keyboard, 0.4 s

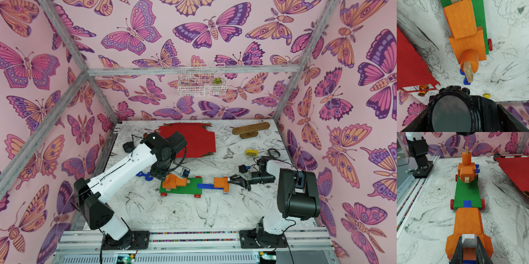R 145 782 339, -95 31 4, 5 0 100, 15. L -165 688 353, -18 96 19, -35 12 -93, 73. Camera 906, -1 77 63, 100 1 0

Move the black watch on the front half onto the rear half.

R> x1 L> d51 r10 s2 i4 q3 l16 x40
